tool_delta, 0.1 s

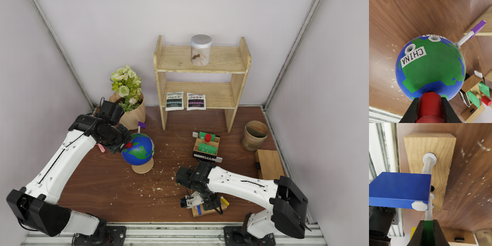R 113 788 239, 27 96 3, -19 2 98, 9. L -240 649 426, 18 93 33, 64 -37 68, 29. Camera 883, 0 77 64, 100 0 0

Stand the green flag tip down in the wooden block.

R504504503503497500491 L500500500500500500484
